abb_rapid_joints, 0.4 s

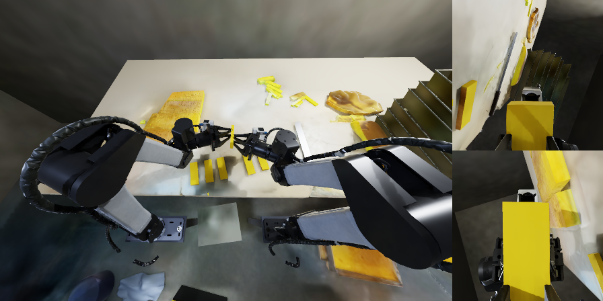R joints 14 94 21 63 -47 97, 312 -42 145, 47 88 -12, -28 2 -96, 28. L joints -22 109 38 62 47 -98, 349 -24 134, 34 -93 -12, 29 -2 96, 28. Camera 45 -15 571, 46 1 -89, 0 -100 -1
T_ROB_R: MoveAbsJ [14.5,94.1,21.0,63.2,-46.8,97.4], vmax, fine, tool0;
T_ROB_R: g_MoveTo 28.1;
T_ROB_L: MoveAbsJ [-22.0,109.3,37.6,61.7,47.4,-97.8], vmax, fine, tool0;
T_ROB_L: g_MoveTo 27.7;

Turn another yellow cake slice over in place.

T_ROB_R: MoveAbsJ [14.0,94.1,20.6,63.5,-47.1,97.3], vmax, fine, tool0;
T_ROB_R: g_MoveTo 59.9;
T_ROB_L: MoveAbsJ [-22.0,109.3,37.6,61.8,47.4,-97.7], vmax, fine, tool0;
T_ROB_L: g_MoveTo 20.5;
